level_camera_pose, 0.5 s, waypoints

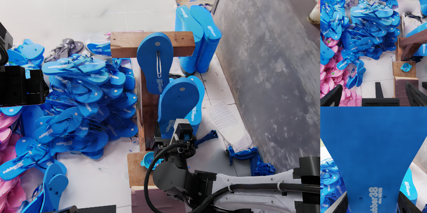R 57 542 224, -8 14 99, 99 15 6, 70. L -268 371 222, -5 89 45, 99 -1 12, 92. Camera 951, 5 88 46, 100 -5 0
R514636306492514599599515506070 L433593305495589545599499512092

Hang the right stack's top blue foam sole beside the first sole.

R505626309499506600600508501029
